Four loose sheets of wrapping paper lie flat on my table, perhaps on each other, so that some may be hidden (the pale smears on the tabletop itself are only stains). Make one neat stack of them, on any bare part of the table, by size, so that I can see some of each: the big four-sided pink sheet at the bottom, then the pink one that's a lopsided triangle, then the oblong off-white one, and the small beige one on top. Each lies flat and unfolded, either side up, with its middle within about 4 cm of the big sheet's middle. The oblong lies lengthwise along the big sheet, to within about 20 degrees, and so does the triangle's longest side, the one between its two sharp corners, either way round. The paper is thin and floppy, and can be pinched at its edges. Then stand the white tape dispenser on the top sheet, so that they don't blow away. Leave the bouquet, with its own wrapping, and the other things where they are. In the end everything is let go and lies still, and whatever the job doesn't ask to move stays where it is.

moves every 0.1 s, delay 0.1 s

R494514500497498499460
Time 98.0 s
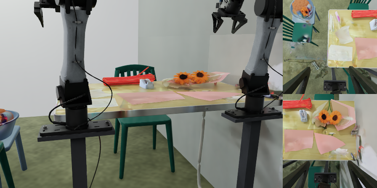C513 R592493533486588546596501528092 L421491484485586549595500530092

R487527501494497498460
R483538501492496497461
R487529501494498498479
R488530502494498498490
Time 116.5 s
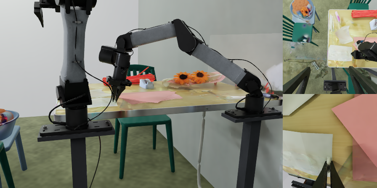C513 R472567503480598494595521521008 L421491484485586549595500530092

R502503500500500500492
R502503500
R502503500
R502503500
R502503500
R502503500
R502503500
R502503500
R502503500
R505489505
R508474511
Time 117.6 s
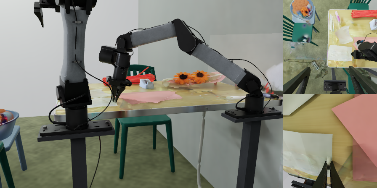C513 R472567503480598494595521522008 L421491484485586549595500530092

R515456523500499500492
R514441535502499504492
R519439549503498507492
R525445554503498507492
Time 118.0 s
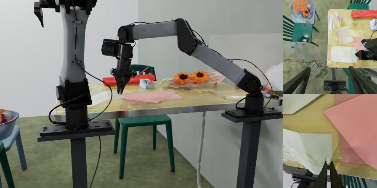C513 R478557505485598491596517523008 L421491484485586549595500530092

R528457548503496506492
R526463541503495506492
R528466534503495505492
R519465524503496506492
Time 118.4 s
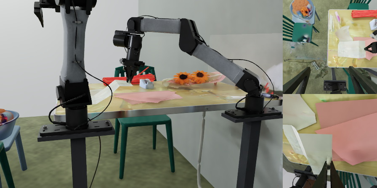C513 R488549519485598489595517525008 L421491484485586549595500530092

R521458522504496507492
R526452521504496507492
R532445524505497508492
R526451520505498508492
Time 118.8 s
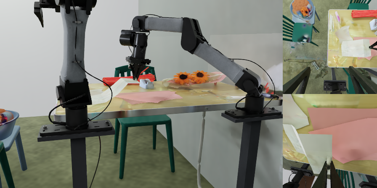C513 R495546525486598487594517529008 L421491484485586549595500530092

R529456518505498507492
R534462515504497505492
R540461518504497505492
R530462518505498507492
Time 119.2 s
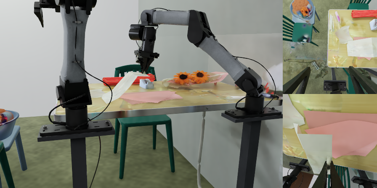C513 R504540529487598486593517532008 L421491484485586549595500530092

R529474517505499507492
R531488514505499506492
R536496514504499505492
R538500516504500505492
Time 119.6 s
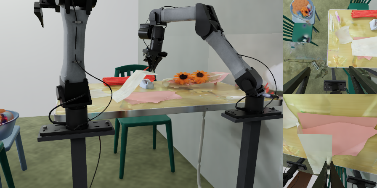C513 R514540533485598486593519533008 L421491484485586549595500530092

R536502516505500505492
R534505514505500505492
R523497510505499505492
R521498510505499505492
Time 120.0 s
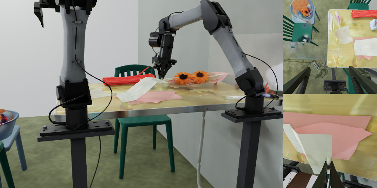C513 R525549537485598485593519532008 L421491484485586549595500530092

R521502512506500506492
R525507513505501505492
R521501512504501504492
R515498510505500504492
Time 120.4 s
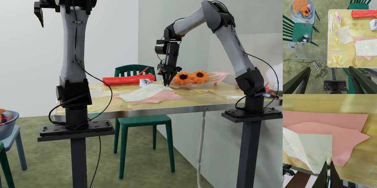C513 R531557539484598485592520533008 L421491484485586549595500530092

R510497510506500505492
R511498509505501504492
R510495510505501504492
R508493510505501504492
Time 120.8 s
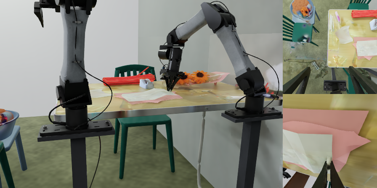C513 R534563539484598485592520534008 L421491484485586549595500530092

R507493509505501504492
R507493508505502504492
R507492508504502504492
R507492509504502504492
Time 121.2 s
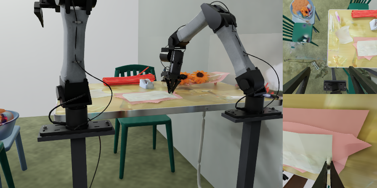C513 R535566540483598486592521534008 L421491484485586549595500530092

R508493509504502503492
R508493509505502502492
R508493509505502501492
R508492509505502501492
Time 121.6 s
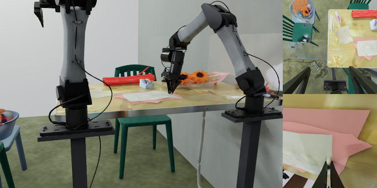C513 R536566540481597486591523535008 L421491484485586549595500530092

R508492509504502501492
R508492509504502501492
R508492509504503500492
R507493508504503500492
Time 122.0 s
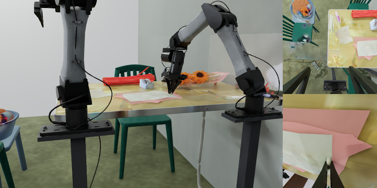C513 R536566540480597486591524535008 L421491484485586549595500530092

R506493506504502499492
R504493504503501499492
R500493502
R498494501
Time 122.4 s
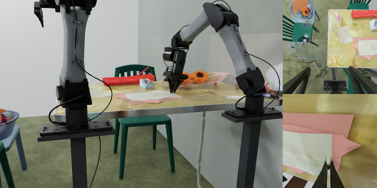C513 R538566542482598489592521534008 L421491484485586549595500530092

R497495500
R497496499
R497497499
R497498499
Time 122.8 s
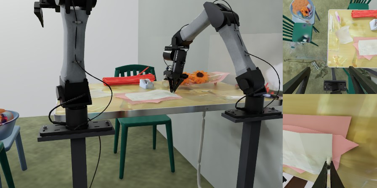C513 R538565542481598490592521534008 L421491484485586549595500530092

R497499499
R497499499
R497499499
R497499499
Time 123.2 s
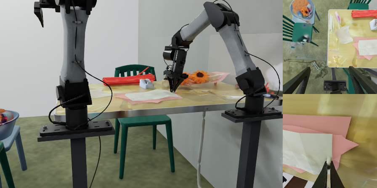C513 R538565542481598490592521534008 L421491484485586549595500530092

R497499499
R498499500
hold
hold
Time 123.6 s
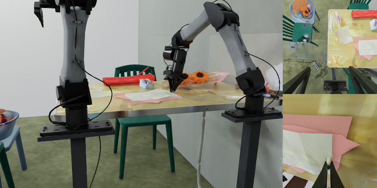C513 R538565542481598490591522534008 L421491484485586549595500530092

hold
hold
hold
hold
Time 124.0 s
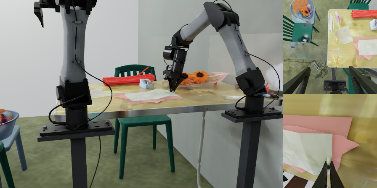C513 R538564542480598490591522534008 L421491484485586549595500530092

hold
hold
hold
R502495500500500500524 L505512507498507500460
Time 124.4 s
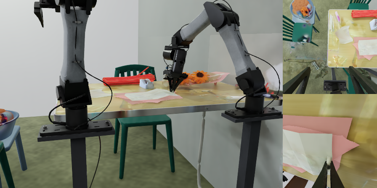C513 R538564543480598490591522534008 L421491484485586549595500530092

R504490500500500500524 L510525514496513499460
R503488501500500501517 L512529515495515499461
R504481503504500501500 L515532518495518498479
R507476503507500501500 L517533520495520499491
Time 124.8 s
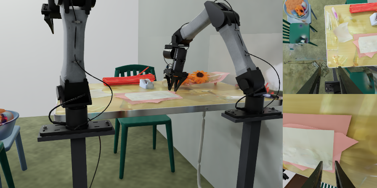C513 R538562542481598489592522534030 L423498487489588547598500522037

R509477503508500501500 L516531518495519499500
R514476502509500500500 L517532518495520499500
R520480499510500498500 L517534519495521499500
R521485500509500497500 L516531517495519499500
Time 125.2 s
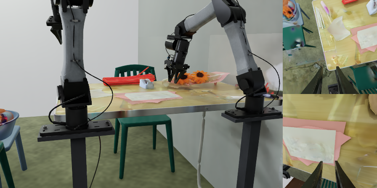C513 R538552543476597498591523536030 L427508493498590543600500504033

R523484502511500497500 L517533518495520499500
R526484504512499497500 L517534519495521500500
R525488503510499496500 L516531517495519500500
R527487503511499496500 L517534516495520500500
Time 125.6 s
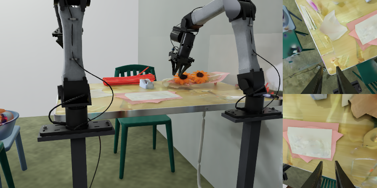C513 R543543542475596509591520537030 L431518499506592538599500485033

R528488503512499497500 L517534518495521500500
R528490502510499497500 L516531516495519500500
R528488503511499497500 L517534516495520500500
R528488503511498496500 L517535517496521501500
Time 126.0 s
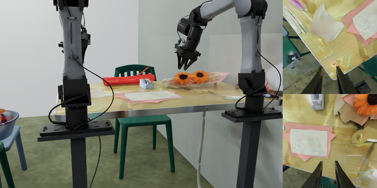C513 R549535543474594521591517539030 L435529505511595531594500467033

R526492502510498496500 L517532515496519501500
R527490503511498496500 L517534515495520501500
R528490503511499496500 L517535516495521502500
R527492502510499496500 L515532516496519502500
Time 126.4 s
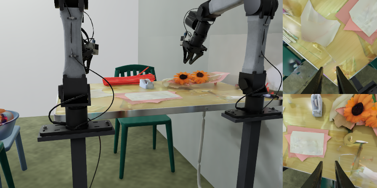C513 R556528544473591532590513541030 L439539510515596524587499450033

R527490503510499497500 L515529519496520503500
R526492502509499496500 L513524523498519503500
R524493502509499496500 L512521525499518504500
R517499502506498496500 L508512518501513503500
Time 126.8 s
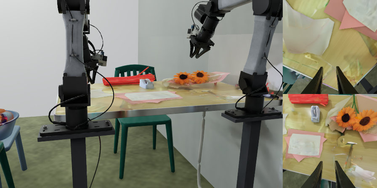C513 R563521544472586543590509542030 L444550515517598514576496435033

R516502502505499496500 L507506518501511503500
R515504502504499496500 L506503520502510503500
R515503502503499497500 L508505520501510503500
R513503502503499497500 L508507514499509503500
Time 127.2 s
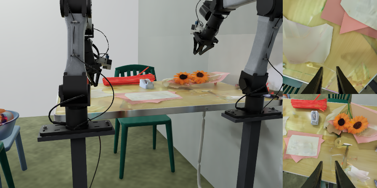C513 R566518544472583549590506543030 L447553520517598512568497427033

R511505502503499497500 L506505512499508502500
R509506501502499497500 L505503511500507502500
R509506501501499497500 L504503511500506502500
R509506501501499498500 L505503511500506502500
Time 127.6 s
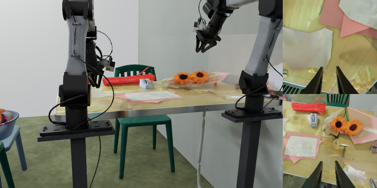C513 R569515545472580552590503543030 L449555523516598510563498422033

R509506501501499498500 L505504511500506502500
R506507501 L504503509500505502500
R504510501 L502502506500504501500
R503511501 L501500505
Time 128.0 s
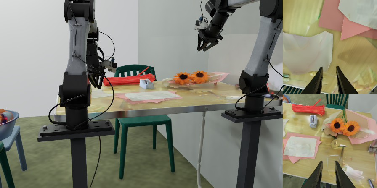C513 R570514545472579554590502543030 L450556525515598509560498420033

R503511501 L501500504
R504511501 L501500505
R504511501 L501500504
R502510501 L501500503
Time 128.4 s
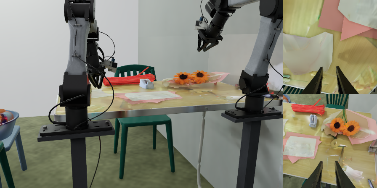C513 R571514545472580554590502543030 L450556525515598509559498419033

R501506501 L501500502
R501504500
R500503500
R500503500
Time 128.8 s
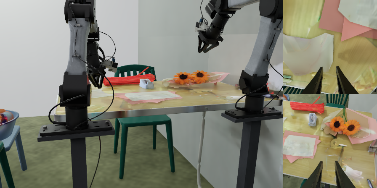C513 R571516545473580554590501544030 L450556526515598509558498419033

R500502501
R500502501
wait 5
L502509499
L503516499
L504521497
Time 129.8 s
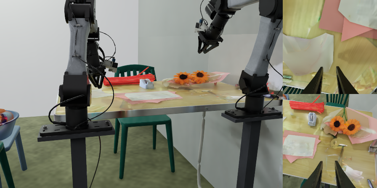C513 R571516545473580553590501544030 L450556527515598510558499418033

L504524491497500500500
L503522490497499500500
L502516491497499500500
L500514492497499500500
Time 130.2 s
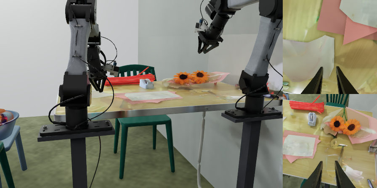C513 R571516545473580553590501544030 L452561527515598510557500418033

L500515493
L500517493
L500517492497499500500
L500516492497499500500
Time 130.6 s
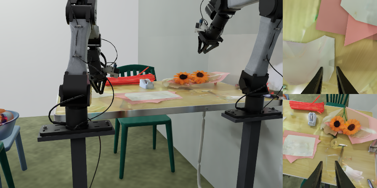C513 R571516545473580553590501544030 L452563527515598510557500418033

L500513492
L500511492
L501509492
L501508492
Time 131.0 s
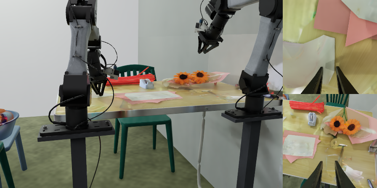C513 R571516545473580553590501544030 L452565527515598510557500418033

L500508492
L500508493
L500505495
L500503497
L500503497
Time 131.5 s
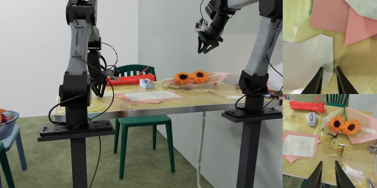C513 R571516545473580553590501544030 L452566526515599509557499418033

L500502497
L500502497
L500502497499499500468
L500502497499499500468
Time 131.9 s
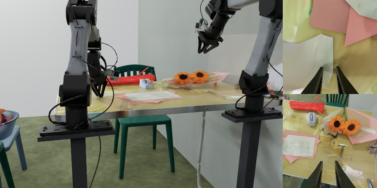C513 R571516545473580553590501544030 L452566526515599509557499418022

L500503496499499499489
L499502497499499500493
L500502497499499500493
L500501497499499500493
L500501497
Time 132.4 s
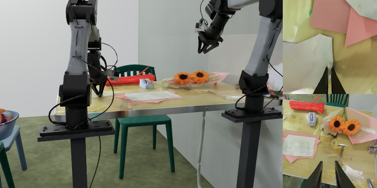C513 R571516545473580553590501544030 L452566526514599510557500418008

L499502497
L499502497
L500501497
L500501497
L499501497
L499501497
L499501497
L506487501499498500493
L512473505499497500493
L525455514500493500493
